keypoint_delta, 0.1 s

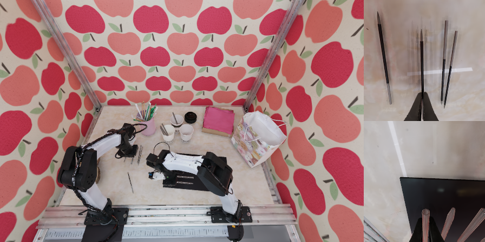R -35 863 271, 16 99 -6, 7 5 100, 7. L -286 862 419, 6 100 6, 100 -6 -4, 2. Camera 890, 1 78 63, 100 -1 0

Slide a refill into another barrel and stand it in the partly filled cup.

R533426531442495476433499460 L520425472561482492572491485
